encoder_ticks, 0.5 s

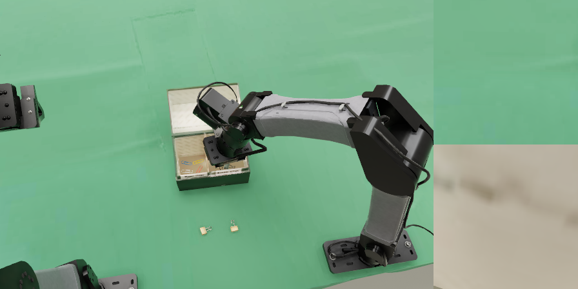R joints 47 109 74 -40 -1 35, 268 -11 52, 15 20 -97, 21 -96 -17, 31. L joints 13 77 99 -85 6 10, 275 356 313, 44 0 -90, 2 -100 1, 92. Camera -97 54 799, 48 -7 -88, -15 -99 0
2584,3284,2889,1591,2037,2449,31,2193,2928,3174,1079,2118,2159,92

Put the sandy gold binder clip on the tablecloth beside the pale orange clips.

2582,3283,2875,1604,2032,2450,31,2193,2928,3174,1079,2118,2159,92
